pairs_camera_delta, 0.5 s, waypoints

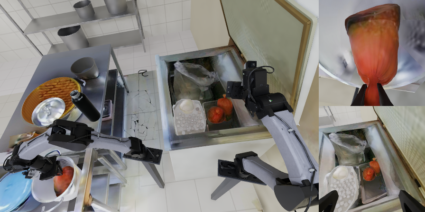R 356 -84 708, 23 -34 91, 97 8 -22, 92. L -514 344 844, 16 61 78, -27 -73 63, 16. Camera 1222, -13 -58 -80

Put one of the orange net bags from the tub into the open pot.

R: position x=+0 y=+0 z=+0 | L: position x=+1 y=-6 z=-9 rotation rx=-0.1 ry=+0.0 rz=-0.8 grip=+40
